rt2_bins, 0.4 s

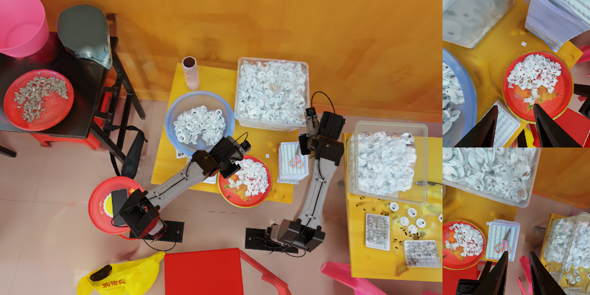R 343 -312 249, 41 -8 -91, 22 -96 19, 34. L 271 -46 130, 26 -38 -89, -78 -62 3, 56. Camera -16 -22 1238, 30 2 -96, 9 -100 1

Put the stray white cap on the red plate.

0 130 172 114 104 165 233 160 103 216 116 143 147 188 0
